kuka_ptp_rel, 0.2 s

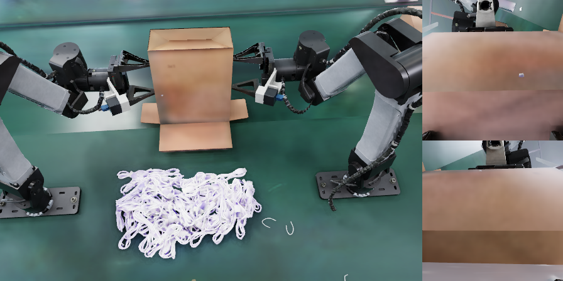R joints 25 105 31 68 -63 -79, 266 -110 143, 3 100 -5, 27 4 96, 86. L joints -25 105 32 68 65 80, 262 107 146, 0 -100 -4, -26 4 -97, 85. Camera -235 -30 809, 43 -1 -90, -6 -100 -2

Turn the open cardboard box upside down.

R: PTP_REL {A1 -0.03, A2 -1.00, A3 0.44, A4 -1.33, A5 -0.18, A6 -0.03}
R: GRIP(85.4)
L: PTP_REL {A1 0.03, A2 -1.15, A3 0.42, A4 -1.16, A5 0.02, A6 -0.36}
L: GRIP(85.8)
